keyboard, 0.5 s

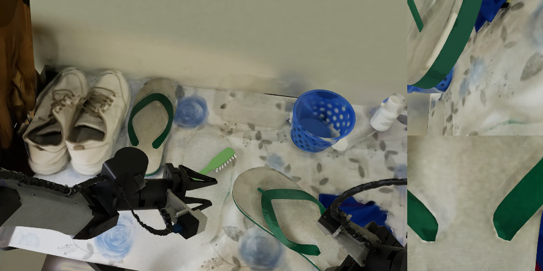R 242 681 169, -28 89 35, 68 -8 73, 73. L 9 711 301, 92 34 17, -19 81 -56, 49. Camera 799, 0 85 52, 100 0 0

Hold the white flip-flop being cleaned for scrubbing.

R> x41 L> a3 r3 s19 i18 e8 l6
